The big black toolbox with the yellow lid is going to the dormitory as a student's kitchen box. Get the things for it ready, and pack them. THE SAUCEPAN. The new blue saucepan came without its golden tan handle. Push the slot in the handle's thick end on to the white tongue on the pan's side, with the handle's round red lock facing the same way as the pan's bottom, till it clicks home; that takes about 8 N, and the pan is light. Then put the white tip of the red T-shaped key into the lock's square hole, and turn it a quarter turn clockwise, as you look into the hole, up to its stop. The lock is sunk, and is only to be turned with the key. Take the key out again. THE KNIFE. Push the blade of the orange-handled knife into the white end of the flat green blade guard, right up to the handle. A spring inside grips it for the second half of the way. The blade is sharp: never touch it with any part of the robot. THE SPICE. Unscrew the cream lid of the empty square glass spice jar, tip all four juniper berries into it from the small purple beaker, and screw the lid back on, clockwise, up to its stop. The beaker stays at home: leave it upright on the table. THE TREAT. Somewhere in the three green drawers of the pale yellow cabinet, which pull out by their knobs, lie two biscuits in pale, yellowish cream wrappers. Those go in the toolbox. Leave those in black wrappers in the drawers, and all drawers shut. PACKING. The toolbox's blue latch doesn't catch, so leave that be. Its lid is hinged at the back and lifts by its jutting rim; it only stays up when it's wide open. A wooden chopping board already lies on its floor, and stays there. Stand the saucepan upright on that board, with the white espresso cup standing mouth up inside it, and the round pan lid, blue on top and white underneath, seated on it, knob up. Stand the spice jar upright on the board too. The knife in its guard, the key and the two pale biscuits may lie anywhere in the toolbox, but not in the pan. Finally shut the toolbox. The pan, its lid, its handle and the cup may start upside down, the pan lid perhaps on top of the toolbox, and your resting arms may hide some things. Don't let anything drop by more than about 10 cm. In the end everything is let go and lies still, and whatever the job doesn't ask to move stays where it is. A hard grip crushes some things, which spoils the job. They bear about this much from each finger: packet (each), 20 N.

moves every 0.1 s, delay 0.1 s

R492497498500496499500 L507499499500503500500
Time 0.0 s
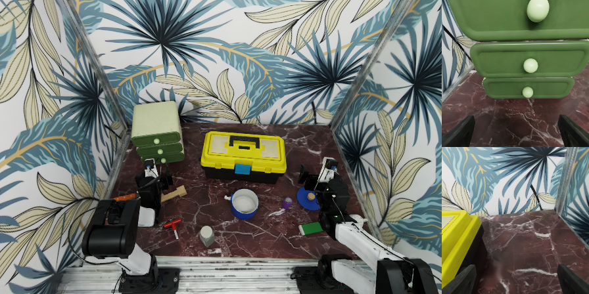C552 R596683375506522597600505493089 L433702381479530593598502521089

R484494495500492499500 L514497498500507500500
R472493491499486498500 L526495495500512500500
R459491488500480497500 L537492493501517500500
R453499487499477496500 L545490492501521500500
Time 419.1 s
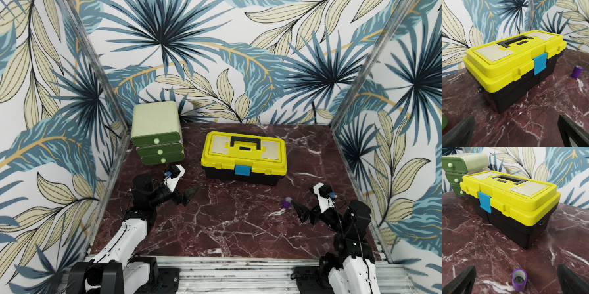C552 R577686346445528579582499557089 L476682359572525564566502425089

R500487489 L497505486
R499487490501497500500 L498504486
R497487492501497500500 L498506488
R496488494502497499500 L500507490
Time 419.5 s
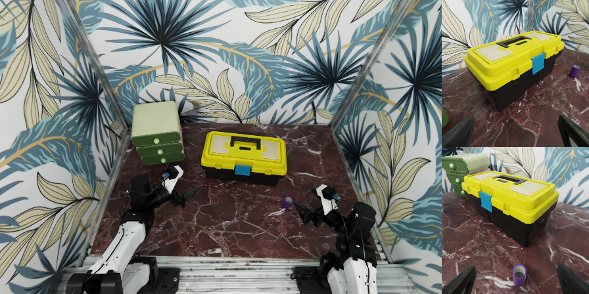C552 R578685343445528579582500557089 L476680357572525564566501425089

R496489495502498499500 L500509492
R497490497502498499500 L500509493
R498489497 L500508493
R498489498503498499500 L500507493
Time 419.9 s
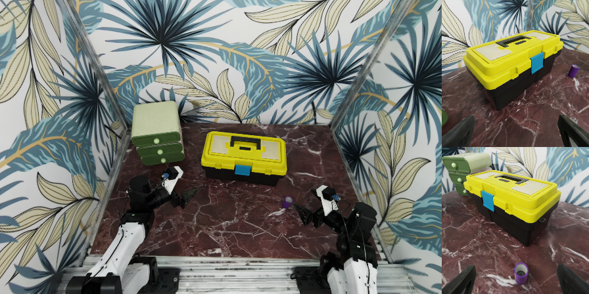C552 R578685343444528578581500558089 L475681356572526564566501425089

R498490498 L500505495
R498495499 L500502497
R499498499
hold
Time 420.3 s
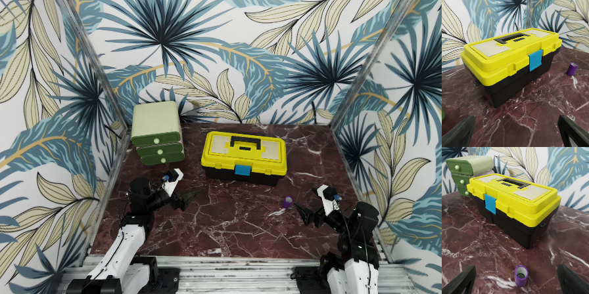C552 R578682342443527578580498559089 L476682354572526564566500425089

hold
hold
hold
hold
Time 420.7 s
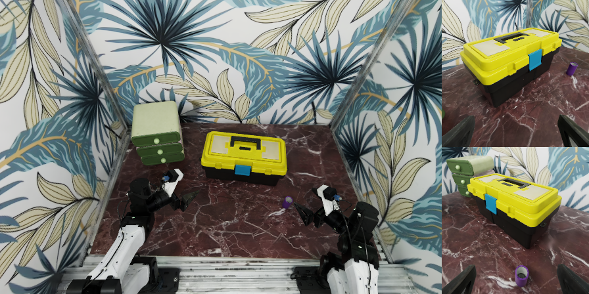C552 R578682342443527578580498560089 L476682354572527564566499425089

hold
hold
hold
hold
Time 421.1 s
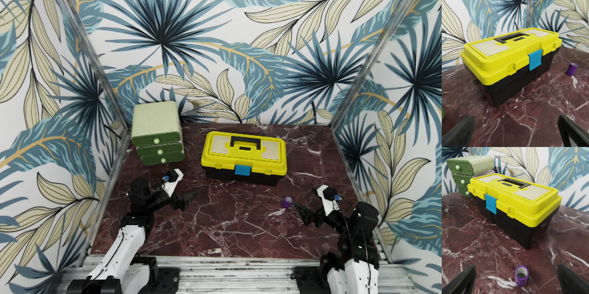C552 R578682342443527578580498560089 L476682354572527564566499425089

hold
hold
hold
hold
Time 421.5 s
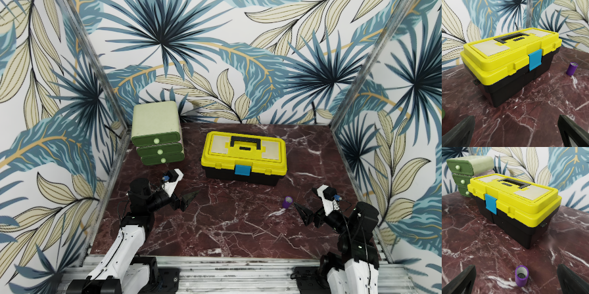C552 R578682342443527578580498560089 L476682354572527564566499425089

hold
hold
hold
hold
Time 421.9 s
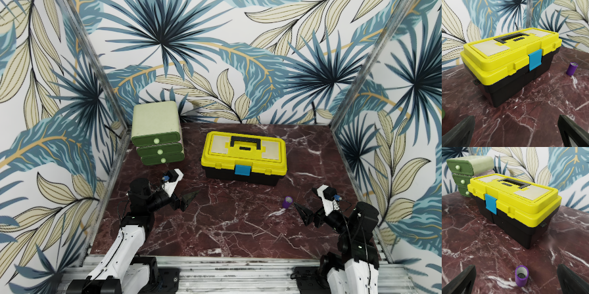C552 R578682342443527578580498560089 L476682354572527564566499425089

done
